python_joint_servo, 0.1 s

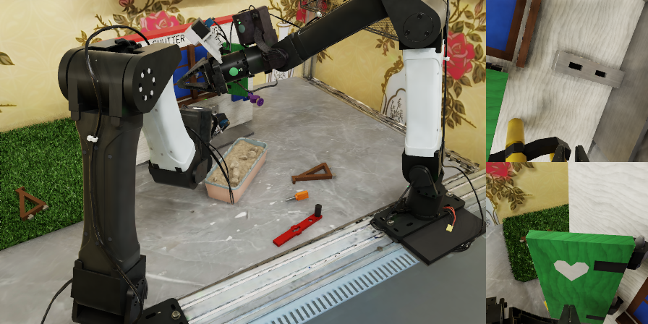R joints 28 104 68 15 -36 -11, 396 37 218, 36 89 -28, 92 -38 -3, 0. L joints -45 110 38 53 -38 55, 386 77 92, 96 -7 -26, -27 -36 -89, 10. Camera -355 291 545, 73 -39 -56, -47 -88 0
right.servo_j([0.495, 1.812, 1.193, 0.268, -0.637, -0.184])
right.gripper.move(0.000)
left.servo_j([-0.793, 1.922, 0.658, 0.921, -0.664, 0.964])
left.gripper.move(0.010)

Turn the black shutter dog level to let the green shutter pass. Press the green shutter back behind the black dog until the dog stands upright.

right.servo_j([0.497, 1.805, 1.217, 0.253, -0.658, -0.200])
left.servo_j([-0.768, 1.960, 0.683, 0.938, -0.648, 0.979])
left.gripper.move(0.009)
